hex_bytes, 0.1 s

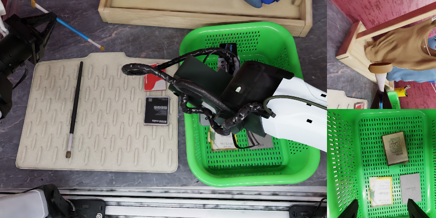R 83 580 214, 8 93 37, 100 -7 -4, 68. L -287 504 398, 52 20 83, 41 -91 -4, 5. Camera 705, -8 94 34, 100 8 0

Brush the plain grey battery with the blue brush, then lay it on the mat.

7618F084E7F57A181E499800800800800800800FFF
